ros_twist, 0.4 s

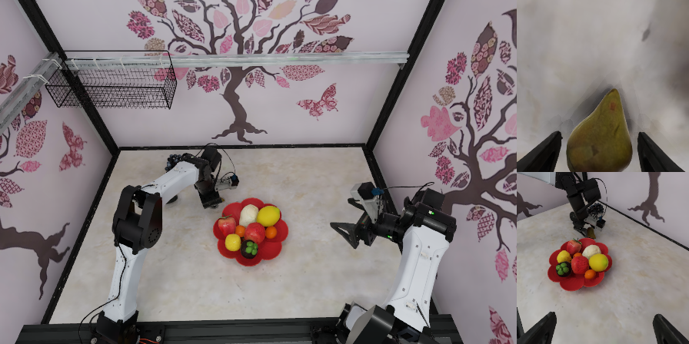R 236 -286 274, 58 68 -44, 75 -66 -2, 92. L 458 106 31, 19 -8 -98, -93 -33 -15, 70. Camera -126 -54 888, 64 -1 -77, -2 -100 0

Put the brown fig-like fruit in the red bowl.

right_twist: {linear: {x: 0.000, y: 0.000, z: 0.000}, angular: {x: 0.00, y: 0.00, z: 0.00}}
right_gripper: {position: 0.093}
left_twist: {linear: {x: 0.000, y: 0.001, z: 0.000}, angular: {x: -0.01, y: 0.00, z: 0.00}}
left_gripper: {position: 0.053}
